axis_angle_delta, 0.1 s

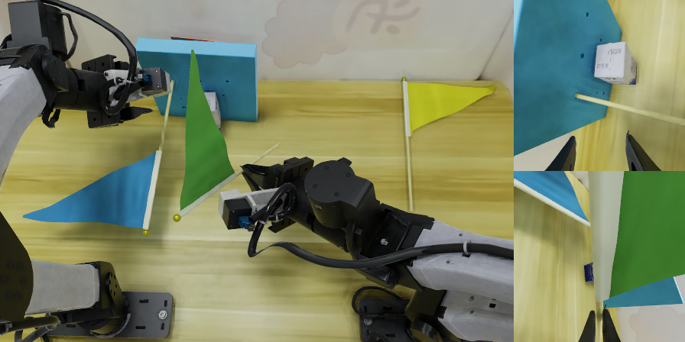R 194 26 146, 59 73 -34, 60 -11 79, 5. L 328 210 148, 45 -47 -75, -88 -13 -45, 42. Camera -83 -1 720, 44 3 -90, 3 -100 -2

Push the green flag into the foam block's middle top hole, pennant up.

right position: 0.3 3.1 0.0; rotation: -0.17 -0.78 0.61 21.3; gripper: 0.0
left position: 0.0 0.0 0.0; rotation: -0.35 -0.53 -0.77 0.1; gripper: 4.2
